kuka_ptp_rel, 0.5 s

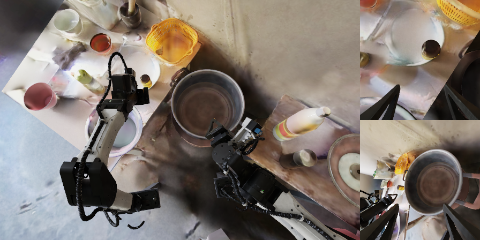R joints 39 39 41 -44 33 77, 226 -163 214, 83 -3 -56, -46 -62 -64, 85. L joints -11 107 76 -26 -2 -3, 462 148 97, 54 -7 -84, -13 -99 0, 85. Camera 131 -33 826, 23 1 -97, -16 -99 -5

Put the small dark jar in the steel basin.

R: PTP_REL {A1 -39.67, A2 1.87, A3 11.20, A4 -3.85, A5 -16.72, A6 -31.66}
R: GRIP(94.0)
L: PTP_REL {A1 0.03, A2 3.43, A3 1.53, A4 1.99, A5 0.63, A6 0.38}
L: GRIP(84.6)
